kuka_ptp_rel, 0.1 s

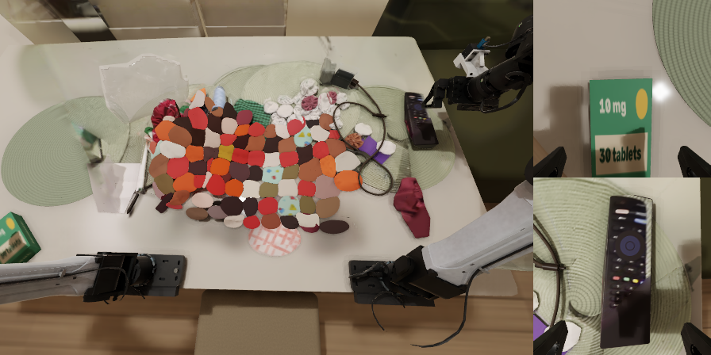R joints -23 119 102 -55 -6 -18, 443 -482 112, 32 -2 -95, -7 -100 0, 94. L joints 89 98 66 -37 18 35, 58 691 89, 30 34 -89, 76 -65 1, 94. Camera 54 -8 559, 35 2 -94, 3 -100 -1

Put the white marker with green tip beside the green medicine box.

R: GRIP(94.6)
L: PTP_REL {A1 -0.21, A2 -0.30, A3 -0.27, A4 -0.05, A5 -0.08, A6 0.04}
L: GRIP(94.6)
